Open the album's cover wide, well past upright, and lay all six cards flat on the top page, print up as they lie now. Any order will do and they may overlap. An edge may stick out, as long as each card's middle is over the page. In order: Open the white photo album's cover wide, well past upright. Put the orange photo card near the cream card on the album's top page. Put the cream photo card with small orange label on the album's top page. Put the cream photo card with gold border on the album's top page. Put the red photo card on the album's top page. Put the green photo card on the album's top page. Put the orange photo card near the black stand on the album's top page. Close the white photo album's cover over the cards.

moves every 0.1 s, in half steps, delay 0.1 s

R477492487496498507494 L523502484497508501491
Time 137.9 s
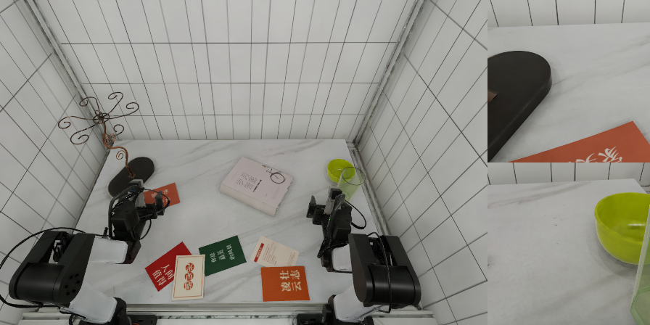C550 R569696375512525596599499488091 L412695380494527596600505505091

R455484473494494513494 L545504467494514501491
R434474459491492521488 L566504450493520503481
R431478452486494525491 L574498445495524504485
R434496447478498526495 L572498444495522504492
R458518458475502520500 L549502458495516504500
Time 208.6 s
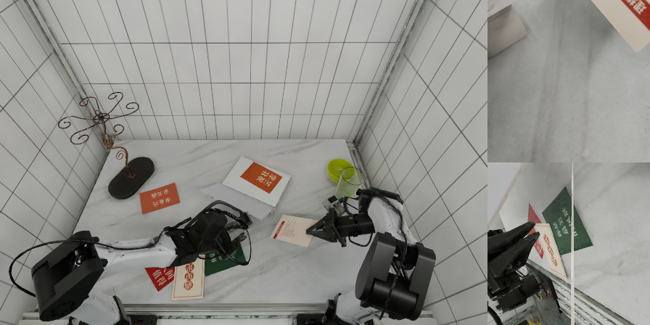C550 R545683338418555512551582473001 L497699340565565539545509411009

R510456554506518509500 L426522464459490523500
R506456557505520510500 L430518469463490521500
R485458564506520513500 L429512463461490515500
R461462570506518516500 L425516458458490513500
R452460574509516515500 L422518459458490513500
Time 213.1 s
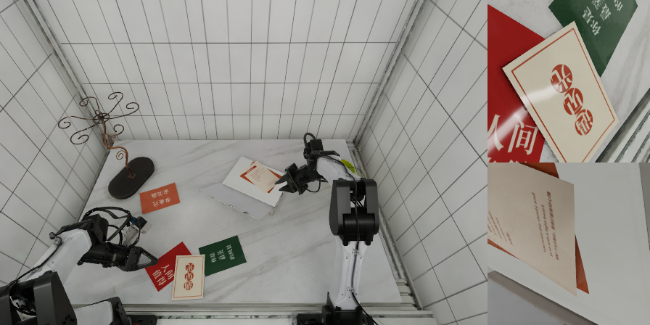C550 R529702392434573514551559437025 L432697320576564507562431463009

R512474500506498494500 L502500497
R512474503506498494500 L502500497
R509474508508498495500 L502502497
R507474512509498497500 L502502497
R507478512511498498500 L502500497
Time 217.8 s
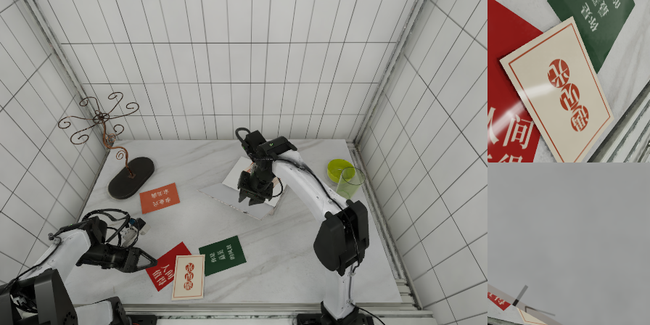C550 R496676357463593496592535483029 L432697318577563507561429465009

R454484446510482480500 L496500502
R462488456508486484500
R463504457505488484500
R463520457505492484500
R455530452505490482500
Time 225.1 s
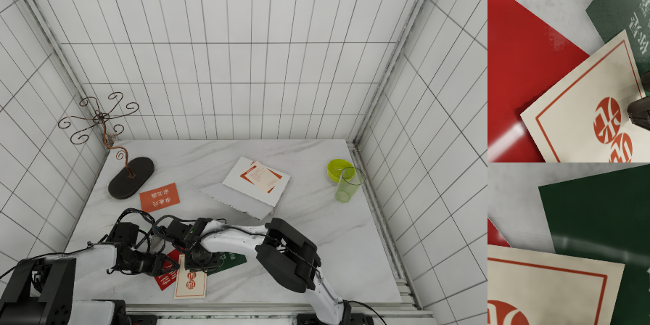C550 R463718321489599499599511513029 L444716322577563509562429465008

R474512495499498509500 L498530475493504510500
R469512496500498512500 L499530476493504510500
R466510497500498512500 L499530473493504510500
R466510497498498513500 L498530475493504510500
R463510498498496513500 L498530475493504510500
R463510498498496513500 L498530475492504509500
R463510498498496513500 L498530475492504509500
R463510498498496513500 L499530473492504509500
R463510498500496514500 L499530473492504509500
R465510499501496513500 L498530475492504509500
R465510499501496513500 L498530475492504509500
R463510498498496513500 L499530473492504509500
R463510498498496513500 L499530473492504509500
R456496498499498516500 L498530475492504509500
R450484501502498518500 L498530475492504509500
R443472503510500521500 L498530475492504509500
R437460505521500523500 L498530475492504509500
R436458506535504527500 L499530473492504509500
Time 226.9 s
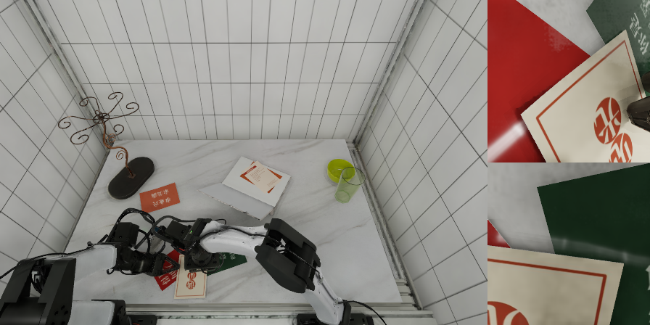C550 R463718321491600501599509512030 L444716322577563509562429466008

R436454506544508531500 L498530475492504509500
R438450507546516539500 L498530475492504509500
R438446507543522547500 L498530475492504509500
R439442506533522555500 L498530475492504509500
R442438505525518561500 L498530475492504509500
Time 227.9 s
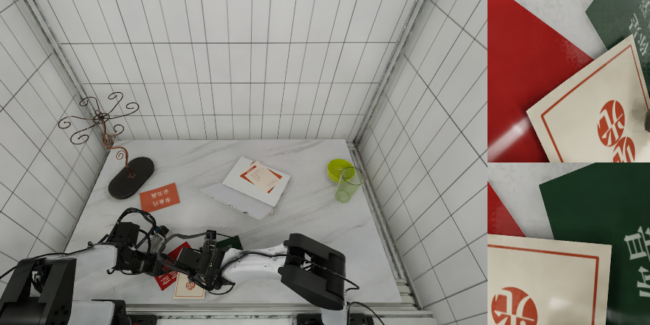C550 R464716320469589534595531504030 L444716322577563509562429465008

R447422508500498577500 L493530486493502510500
R443420511501498579500 L491530485493502510500
R440416511503498583500 L491530485495502511500
R439412513503498583500 L491528485495502511500
R439408513504498582500 L491528485495502511500
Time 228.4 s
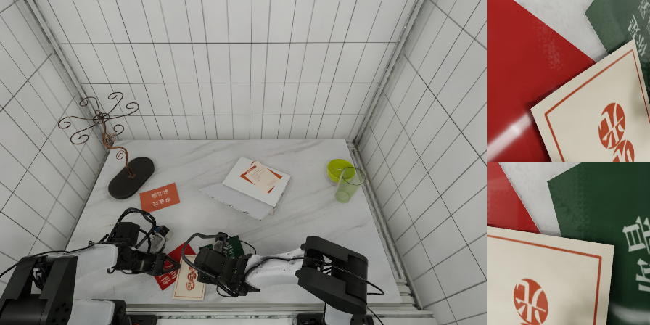C550 R465715319446577533582557501030 L445716322578562508561428466008

R437408512504496572486 L491528485495502511500
R437410509506494561486 L491530485495502511500
R451422509507496545483 L491528485495502511500
R470442506504496531490 L491528485495502511500
R481456504503496521500 L489528483495502511500
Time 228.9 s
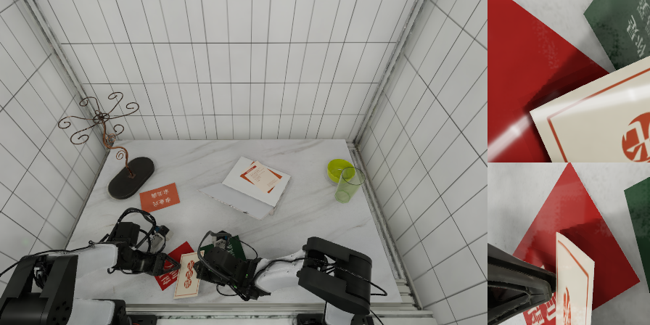C550 R459709320427560534564577501007 L445716322578562508560428466008

R483464504502496516500 L489528483497502512500
R488466504503498514500 L489528483497502512500
R488468504503498514500 L489528483496502514500
R490464505503498514496 L488522485497502512500
R490460505503498514500 L485516486497502512500
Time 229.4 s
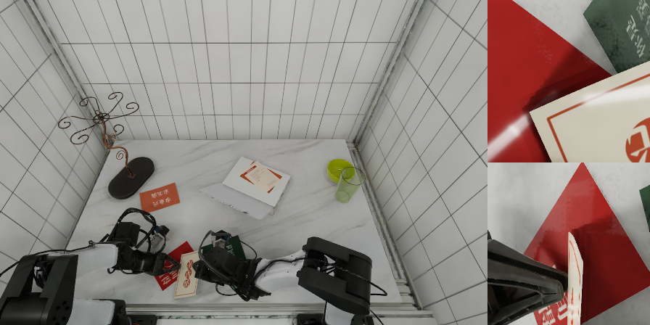C550 R458708320425558533561579501002 L445716322578562508560428466008

R497444505502496511500 L477490487498502511500
R502428504502496511500 L470462490499502509500
R507410504504496512500 L464436493
R504400505504496512500 L471416493501504498500
R499416504505496510500 L484434485498506496500
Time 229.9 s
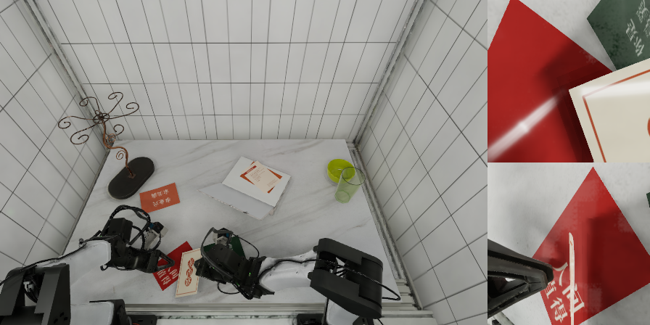C550 R460702320425557533561580500001 L440710324575566511565432466008

R497432505503496509500 L495456475494508494500
R496452502505496508500 L504478472493508493500
R493458503505496508500 L505484482497506493500
R491454503505496510500 L505486492502504494500
R488450504506496513500 L504486498502502494500
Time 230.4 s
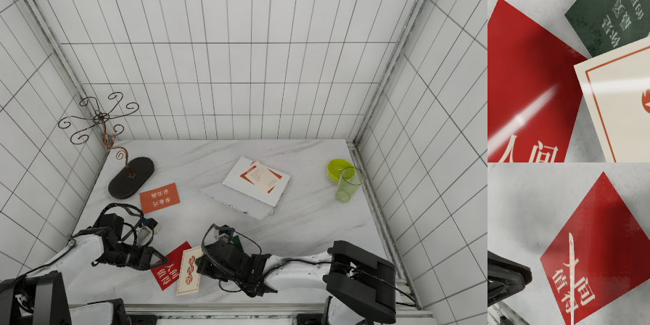C550 R461699320426558533562579499001 L437705322575566507564431466008

R487448506506496513500 L504488501503502495500
R487446506506496513500 L503488502503502495500
R486446507507496514500 L505488503503502495500
R484444506506496516500 L506488502503502495500
R484444506506496516500 L505488503503500495500
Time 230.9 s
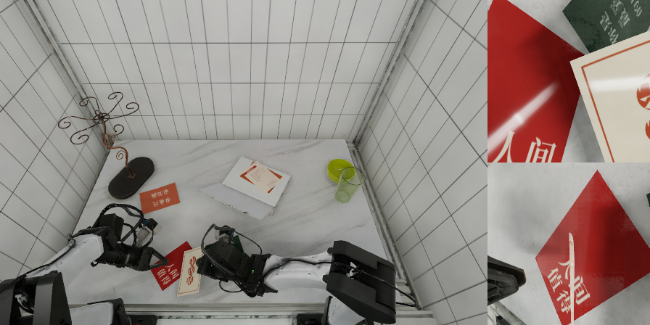C550 R461700320427559533563578499001 L437704322575566507564431466008

R484444506506496516500 L506490502503500495500
R484444506506496516500 L506490502503500495500
R484444506506496516500 L506488502503500495500
R484444506506496516500 L506490502503500495500
R486450507507496514500 L506490502503500495500
R490466505505496510500 L506490502503500495500
R493484503504496505500 L506490502503500495500
R496494499 L506490502503500495500
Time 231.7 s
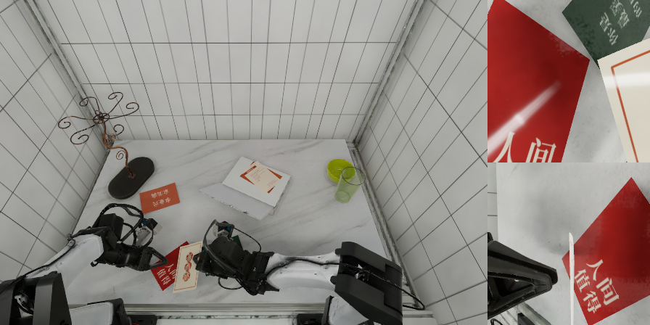C550 R460693321423554533558581501001 L437704322575566507564431466008

R496494499 L506490502502500494500
R496494499 L504490501502500494500
R494494501 L504490501
R496494502 L504490501
R496494502 L506490502502502494500
R496494502 L506490502502502494500
R494494501 L506492502
R496494499 L506492502
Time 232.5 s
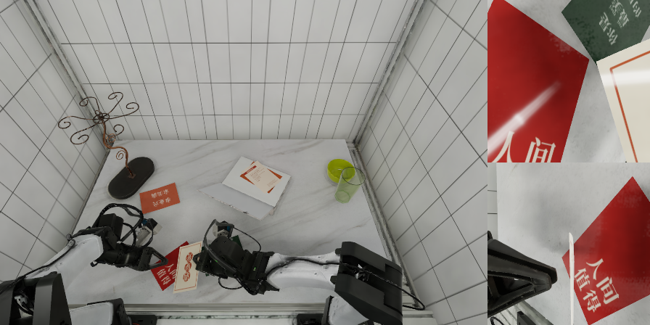C550 R460693321423554533558581502001 L437704322575566507564431465008

R510476518502504504500 L506492502
R523458534502506504500 L506492502
R536440547502510504500 L506492502
R542436549501510503500 L504492501
R544444543500508500500 L503494502
R535474527498504496500
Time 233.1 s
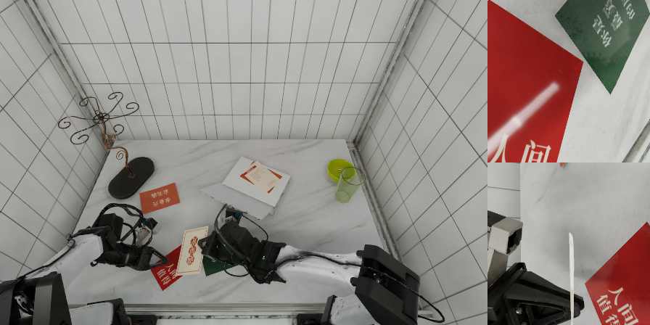C550 R465682330422549540553585500001 L438703322576564507562430464008

R536480526497504493500
R538476530495504492500
R544460538496506495500
R534462532499506497500
R535464527497504498500
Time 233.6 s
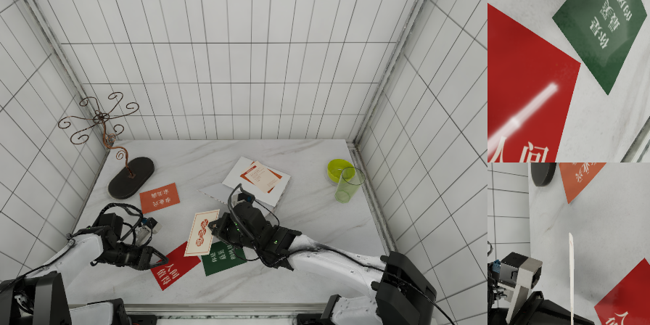C550 R473673339425548545553585497001 L438703322577564507562430464008

R536470528496504495500
R543462537495506497500
R535468530497504498500
R537474531498506499500
R541484536497506498500
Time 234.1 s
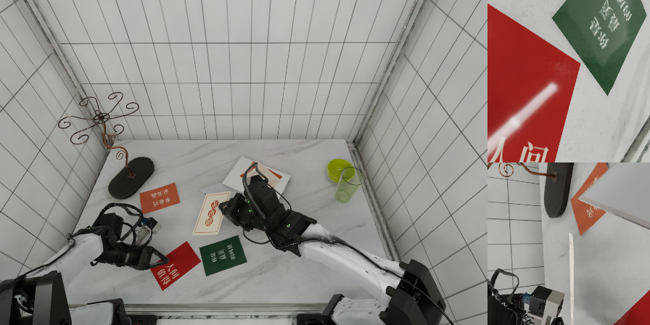C550 R480663348428547551551586493001 L438703322577564507562430464008

R547484545497508498500
R552494555498512499500
R549510556499512502500
R549526556497512501500
R532528542497508501500
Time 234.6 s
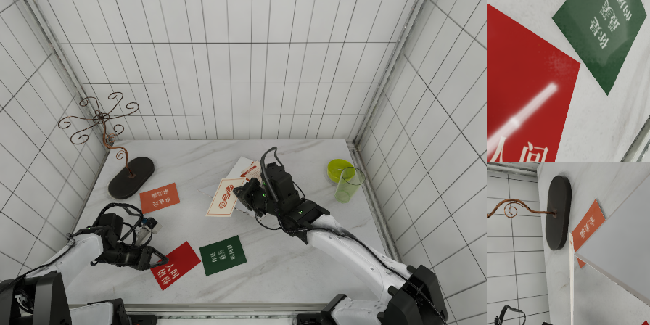C550 R491659359433546558549587488001 L438703322577564507562430464008

R529536543497508501500
R532544550499510502500
R542548561498512503500
R535544552499510502500
R532544550501508503500
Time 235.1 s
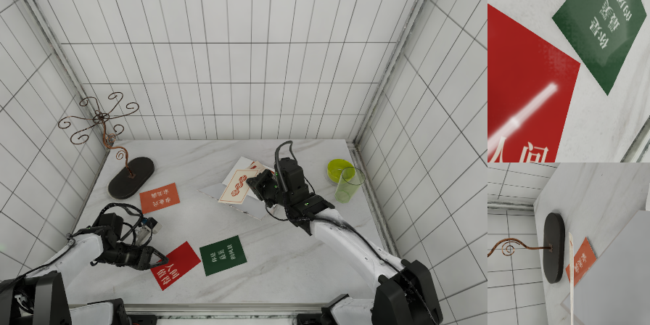C550 R501662370439545565546587483001 L438703322577564507562430464008

R532544550501508503500
R540552559499510504500
R532546547498510503500
R528552545501508503500
R528556545502508504500
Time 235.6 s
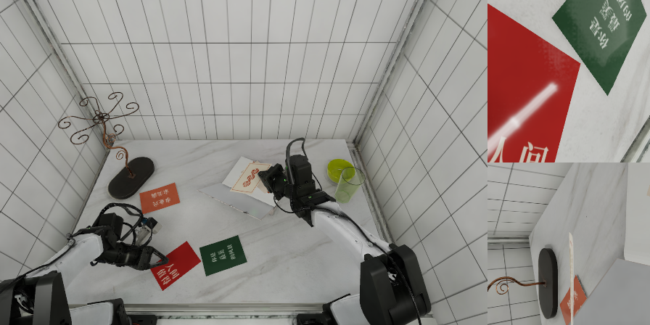C550 R510668381444543571542588479001 L438703322577564507562430464008

R537566553499510504500
R532562542498508503500
R530556541499508504500
R529556543501506506500
R535566552501508506500
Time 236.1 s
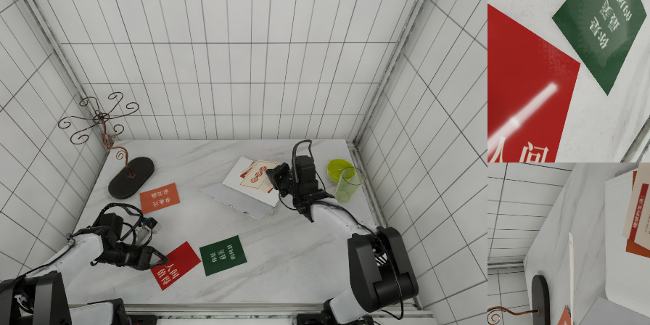C550 R517676390449542575540589477001 L438703322577564507562430464008

R531562540499508504500
R530560539499508504500
R530556541501508506500
R535564552500510507500
R530556541500508507500
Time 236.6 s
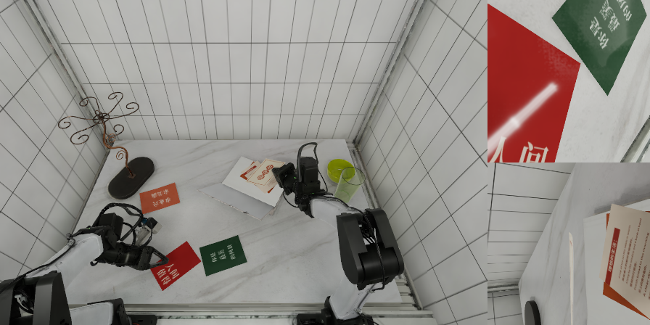C550 R525687399453541578537589475001 L438703322577564507562430464008

R522552543505508508500
R514546548508506510500
R510544543508506510500
R504552534507504512500
R494550524510502511500
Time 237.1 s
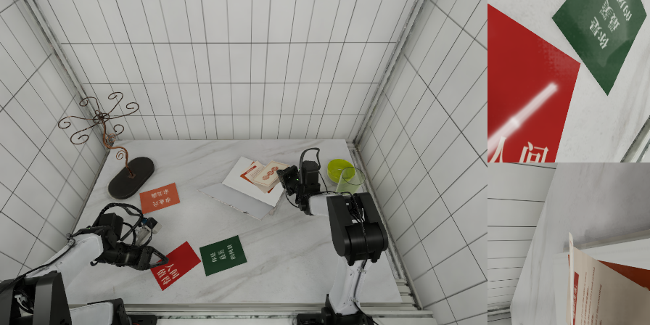C550 R530698407457540581533590473001 L438703322577564507562430464008

R488546518508500510514
R488544511505500508505
R491526506498500499505
R492516505492500490500
R496512502484500480513
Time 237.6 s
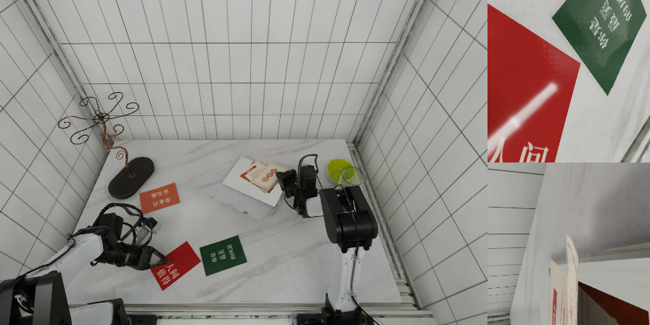C550 R530705410457537582531592475005 L438703322577564507562430464008

R496514495475500472510
R508512481468500465511
R520508470467502459507
R535504461463502457507
R541506452462502459500
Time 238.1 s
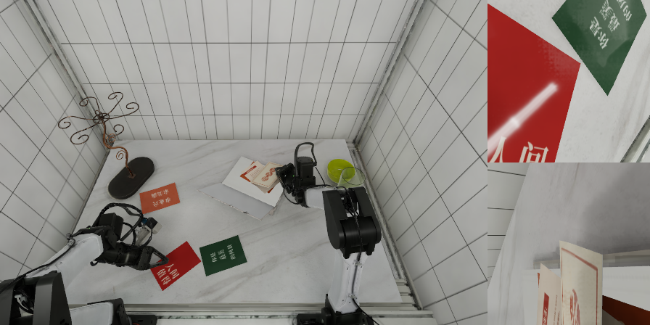C550 R531702411463552577544583465023 L438703322577564507562430464008

R538510453465500463500
R534512455469500470500
R529512459475502476500
R525508466480502480500
R520502473483502482500
